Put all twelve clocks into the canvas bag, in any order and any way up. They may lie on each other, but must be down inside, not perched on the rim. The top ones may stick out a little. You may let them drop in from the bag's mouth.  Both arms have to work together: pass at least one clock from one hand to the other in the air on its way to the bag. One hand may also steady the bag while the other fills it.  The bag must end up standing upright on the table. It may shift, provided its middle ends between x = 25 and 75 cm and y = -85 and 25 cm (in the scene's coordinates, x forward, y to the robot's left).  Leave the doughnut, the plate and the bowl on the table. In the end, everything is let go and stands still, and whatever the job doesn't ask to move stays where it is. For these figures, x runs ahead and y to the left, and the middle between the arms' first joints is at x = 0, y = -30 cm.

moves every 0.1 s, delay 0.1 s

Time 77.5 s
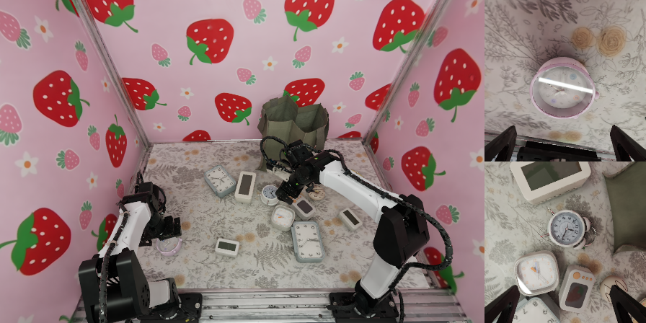C549 R535686373480594526556489582095 L429701333501600500597499526095

R502531475483493485500
R504528478485494487500
R505524481486494488500
R504524482487494488500
R504524482487494489500
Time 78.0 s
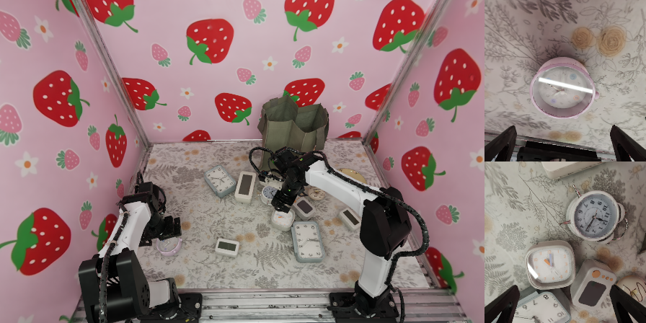C549 R533693368489598513550494587095 L429701333501600500597499526095

R505521483489495490500
R506518485489496491500
R506517487490496491500
R505519488490495491500
R506520487490495491500
